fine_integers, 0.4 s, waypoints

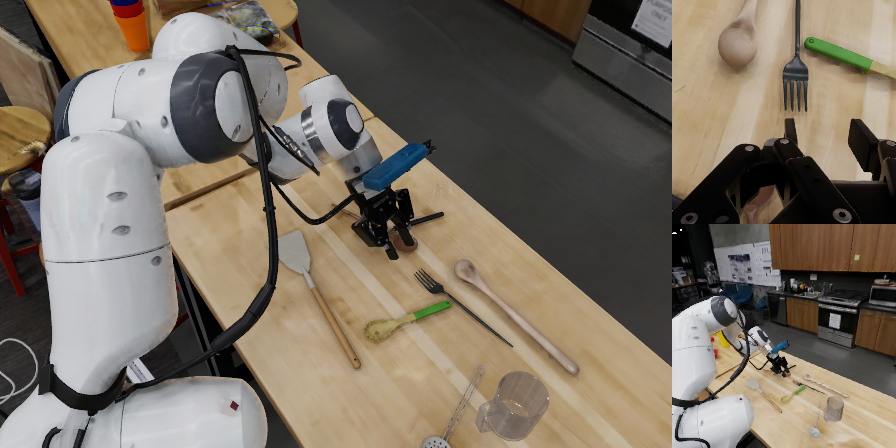R 558 107 65, -1 -66 -75, -100 -3 4, 46. Camera -12 -292 919, 46 47 -75, 71 -71 0
55807,10678,6497,18288,-17503,6476,4599

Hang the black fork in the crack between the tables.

57230,9460,7855,17426,-17415,7410,4638
